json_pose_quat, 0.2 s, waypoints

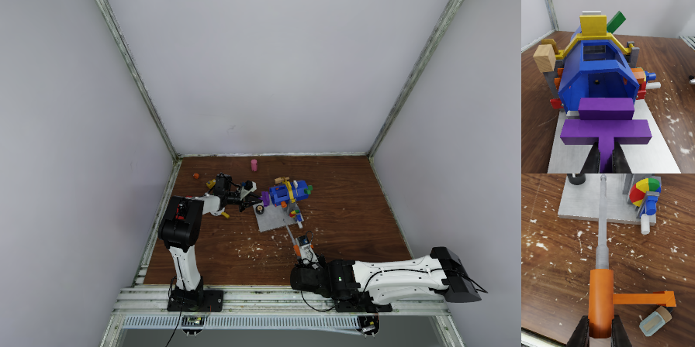R 119 -87 122, 67 20 -72, 31 -95 2, 20. L 380 72 110, 10 -95 -28, -99 -11 1, 12. Camera -130 49 910, 64 2 -77, 0 -100 -2
{"right": {"position": [0.119, -0.087, 0.122], "rotation": [0.047, -0.915, -0.150, -0.371], "gripper": 0.020}, "left": {"position": [0.380, 0.072, 0.110], "rotation": [0.402, 0.600, -0.532, 0.442], "gripper": 0.012}}

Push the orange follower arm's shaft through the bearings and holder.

{"right": {"position": [0.143, -0.092, 0.119], "rotation": [0.028, -0.915, -0.130, -0.382], "gripper": 0.007}, "left": {"gripper": 0.000}}
